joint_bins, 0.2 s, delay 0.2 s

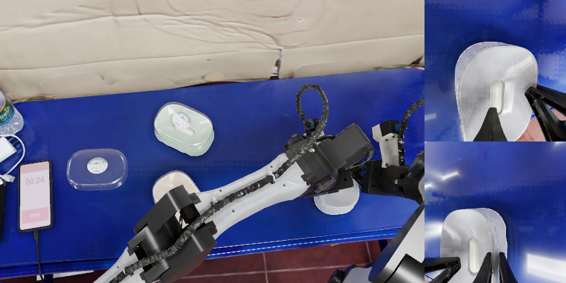R joints -42 87 43 -39 -37 -32, 254 -340 54, 47 39 -79, -1 -89 -45, 10. L joints -65 141 125 -49 2 -67, 240 -278 58, 15 -39 -91, 0 -92 40, 0. Camera -27 -8 932, 40 -4 -92, -10 -100 0

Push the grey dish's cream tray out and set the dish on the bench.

127 129 128 127 127 127 9 128 134 132 130 128 128 0
